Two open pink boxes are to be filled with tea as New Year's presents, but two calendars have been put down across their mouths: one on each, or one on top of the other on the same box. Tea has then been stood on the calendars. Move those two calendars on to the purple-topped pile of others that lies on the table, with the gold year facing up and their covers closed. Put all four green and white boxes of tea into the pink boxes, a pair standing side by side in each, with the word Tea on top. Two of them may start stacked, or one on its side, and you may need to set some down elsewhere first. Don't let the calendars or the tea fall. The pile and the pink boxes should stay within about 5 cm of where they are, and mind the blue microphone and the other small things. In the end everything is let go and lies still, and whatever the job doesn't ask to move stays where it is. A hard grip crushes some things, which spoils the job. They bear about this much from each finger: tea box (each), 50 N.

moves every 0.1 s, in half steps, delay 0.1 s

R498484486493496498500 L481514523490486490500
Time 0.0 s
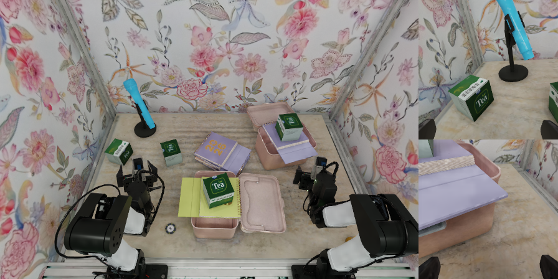C551 R600700376521534592598494480093 L426685371463506593591522535093

R495470472487492498500 L463530546481474482500
R491448456480486497500 L438544574470456471500
R486448444470482495500 L421566585459444462500
R486460439458478496500 L424582574460430458500
R484468439449476498500 L440592553466422458500
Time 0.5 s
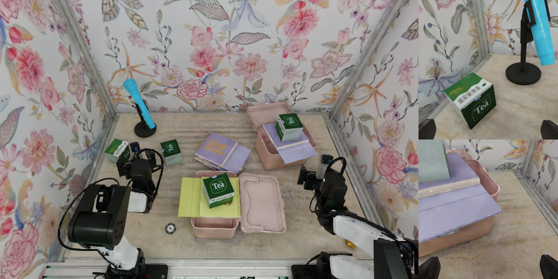C551 R599687370517535592599492485093 L419687386449520584586513549093

R473468460437472512500 L462592530476414462500
R458462482430466528500 L475580518484408468500
R449454513430466533500 L483560508491412476500
R443460527431468532500 L482548498494416481500
R436474552439474519500 L479540478492432488500
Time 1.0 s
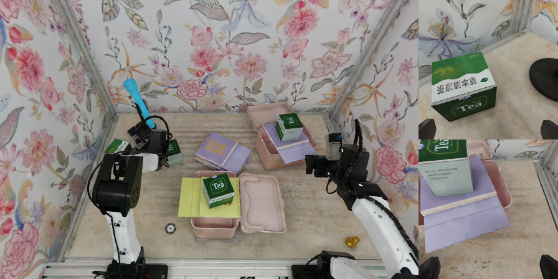C551 R595670372499560580600499502093 L415699401425542551556500583093

R438474574449482507500 L480534467490446495500
R439468596459486497500 L483524456487466501500
R447464607465490492500 L488514461489478505500
R462464596471496489500 L491504470491488508500
R472468584474498486500 L494498481494492508500
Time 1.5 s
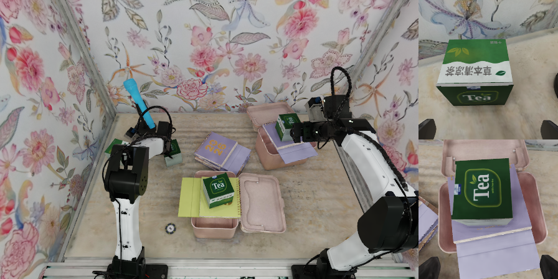C551 R583661395487578561599505515093 L413704400418549530534499594093

R483484549475500488500 L495496489496494507500
R491494525476502489500 L496496490496494507500
R500510497479502492500 L496498493496496507500
R503512486483504494500 L497500494497498506500
R503514483487502495500 L497500497
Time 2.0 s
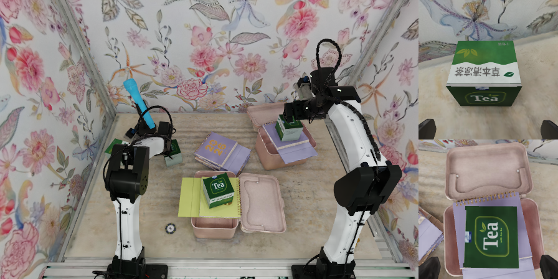C551 R579656407490584554599501517093 L413703398416547527531501595093

R502508490493502496500 L499500499
hold
hold
hold
hold
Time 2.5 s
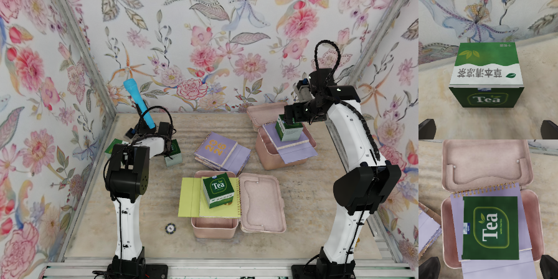C551 R579657405491586550599500516093 L412703398415546526531502595093

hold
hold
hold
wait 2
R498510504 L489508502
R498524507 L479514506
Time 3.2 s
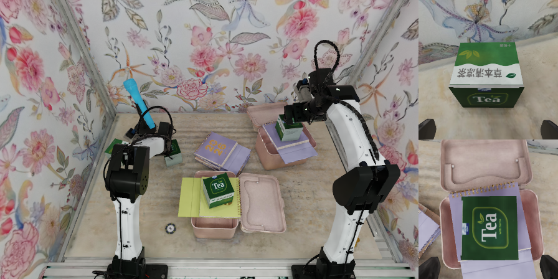C551 R579658405492586550599500516093 L412703398415546526531502595093

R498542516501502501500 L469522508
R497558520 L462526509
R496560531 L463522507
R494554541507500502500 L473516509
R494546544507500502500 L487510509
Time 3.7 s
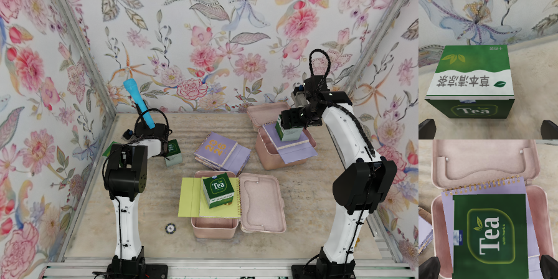C551 R579667407492587548599500515093 L408706399415545526530503595093

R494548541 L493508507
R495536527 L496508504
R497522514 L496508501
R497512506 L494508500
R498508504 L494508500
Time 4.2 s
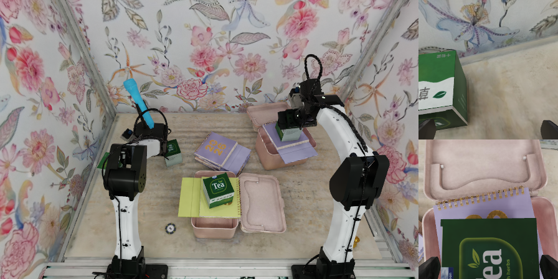C551 R578672413492586550599501515093 L407706400415545527531502595093

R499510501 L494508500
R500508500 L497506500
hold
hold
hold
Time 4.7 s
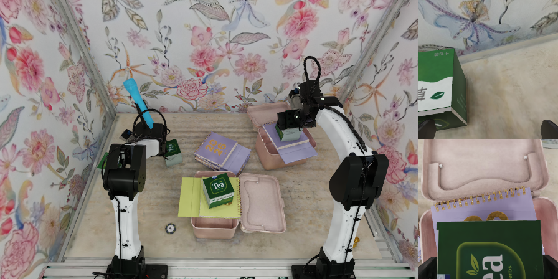C551 R578674413492586550599501515093 L407707400416547527532502595093

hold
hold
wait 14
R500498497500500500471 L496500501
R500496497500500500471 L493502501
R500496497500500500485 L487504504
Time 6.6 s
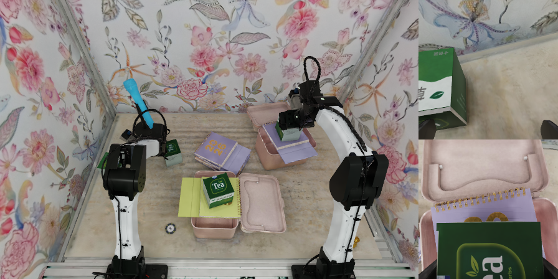C551 R578674413492586550599500515073 L407707400416547527532502595093

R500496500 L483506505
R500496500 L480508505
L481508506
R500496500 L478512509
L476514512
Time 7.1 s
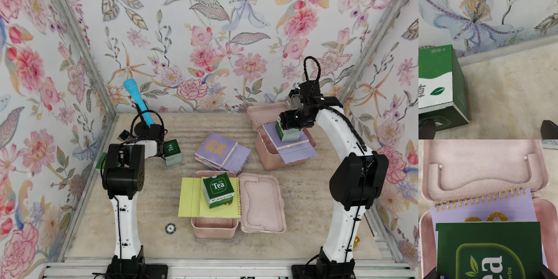C551 R578674413492586550599500515067 L404709400415546526531502595093

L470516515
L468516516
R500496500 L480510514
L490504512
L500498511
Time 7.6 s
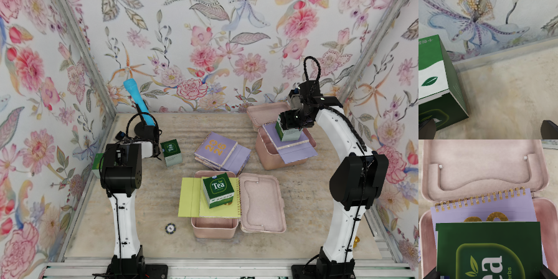C551 R578674413492586550599500515067 L398712401415546525530503595093

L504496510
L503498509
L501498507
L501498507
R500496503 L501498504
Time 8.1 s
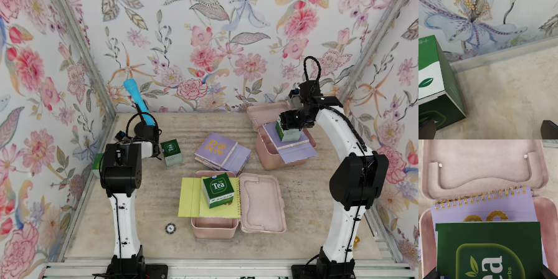C551 R578674413492587549599500515067 L398712402415547526531503595093

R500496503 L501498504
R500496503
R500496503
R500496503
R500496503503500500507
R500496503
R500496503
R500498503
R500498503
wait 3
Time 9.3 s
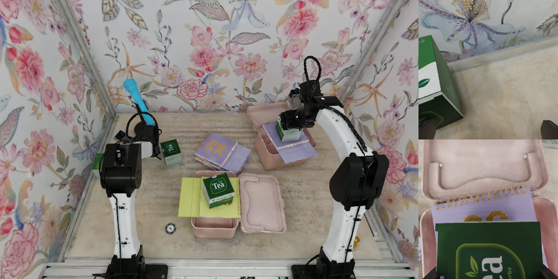C551 R578673413492586550599500515067 L398712403416547527532502595093

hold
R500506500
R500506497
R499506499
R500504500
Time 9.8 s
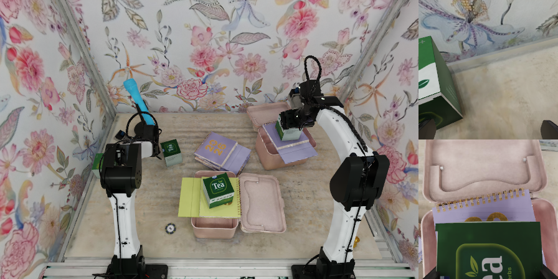C551 R578673413492586551599500515067 L398712403416547527532502595093

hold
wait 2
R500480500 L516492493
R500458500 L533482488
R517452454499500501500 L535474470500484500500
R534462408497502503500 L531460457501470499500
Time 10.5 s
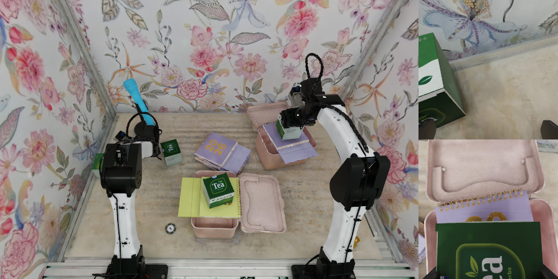C551 R578669413492585552599500515067 L400712401416548526531503595093

R545486359489502505500 L517450443503456500500
R554478347491502505500 L504460422499446501500
R553470354498500507500 L499482408490446501500
R547476354496498507500 L499494402484448501500
R544516360493496507500 L499492411486460502500
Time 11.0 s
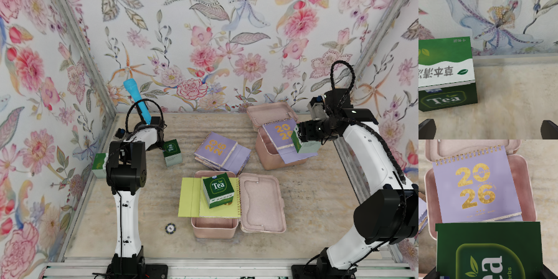C551 R589662387492585552599503511067 L403704397414550507506496600093

R545550367491496505500 L499486426487470504500
R545586373493496504500 L502488446489482502500
R545594387497494503500 L503492465490490504500
R541608448503496500500 L504498475490494501500
R538620505506500497500 L505500479490498501500
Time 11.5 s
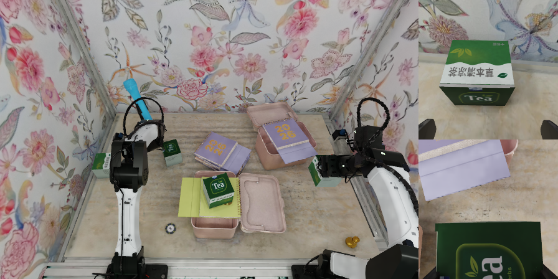C551 R600673358493587549600505506067 L403703389414550493491498600093

R537636553507502493500 L503498483490498501500
R540642569507506493500 L505498485491500503500
R535620561509506492500 L502498487493500501500
R528596548512506492500 L500500492
R520562536513504493500 L500500494
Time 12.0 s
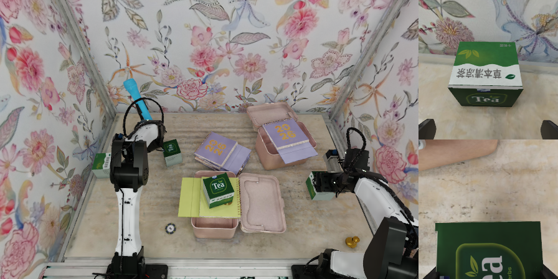C551 R606700360496588547600503503067 L403703387414549490489500599093

R515544527510502496500 L502500496
R511526520506502497500
R508518512
R506516503
R503520497
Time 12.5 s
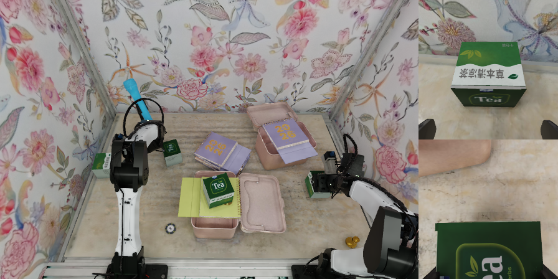C551 R607705365499585553600500503067 L403703387413549490489502599093

R503522494
R502522493494502503500
R502520493494502503500
R500514494
R499506499
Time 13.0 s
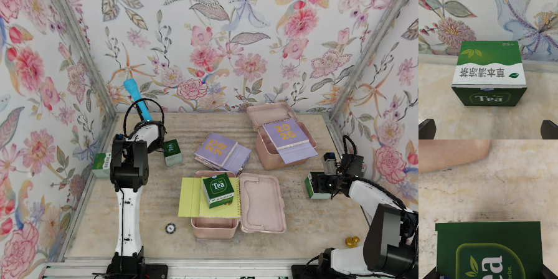C551 R608707364499586552600500502067 L403703386413549490489502599093

hold
hold
hold
R500500500500500500526 L489504500
R500500500500500500526 L477512499
R499478493500500500515 L469516499
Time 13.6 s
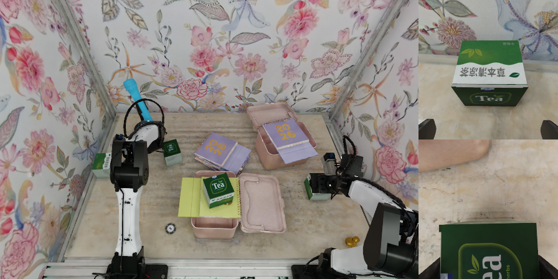C551 R608707365499586552600500502085 L403704386413549490490503599093

R499456484 L463512505
R499428479500500503500 L463504507
R499402479503502506500 L469496510507500502500
R496414490513506532460 L480490511507502502500
R489440494522512559460 L487486509506502500500
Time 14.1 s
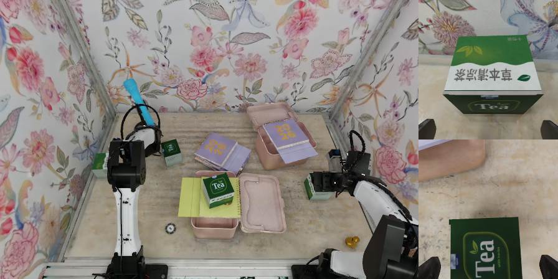C551 R609697363499584555600501500083 L399709385413549489490504599093

R482466498527514581460 L490484507
R469468508534514592480 L490480507507500502500
R460462519538510596490 L490480507507500502500
R460454527539510597500 L491480505507498502500
R466450543529506601500 L491480505506498500500
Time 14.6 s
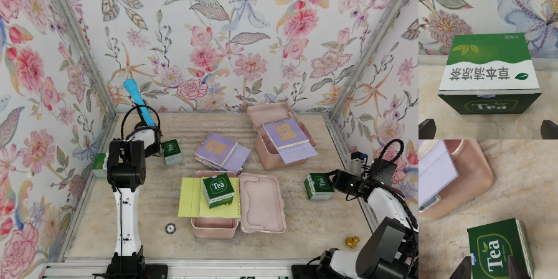C551 R611692363475567570588545488034 L398709386413549490491504600093

R469448551521500604500 L493484504
R473446559514496605500 L496488504
R478434562514496605500 L498490504
R485424560514496594500 L501494504
R490426553513494587500 L500496503
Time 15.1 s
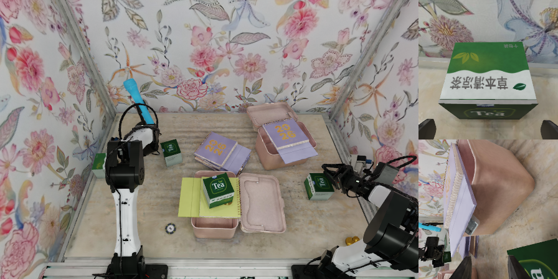C551 R608690372448537576543589485034 L397707386413549491490502600093

R490436539512494565500
R489448527511492550500
R488460511509492530500
R491468505508492517500
R489478500507492507500
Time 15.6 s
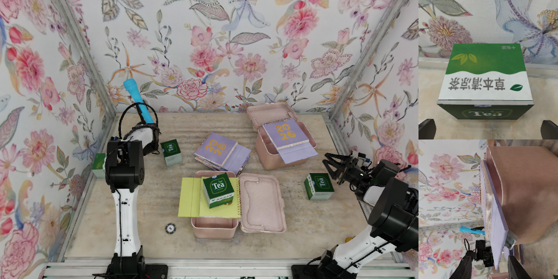C551 R609683379440514579508599489034 L397707387413549491490501600093

R489488497504492504500
R490496495501494501500
R490500495501494501500
R492502497
R493502498
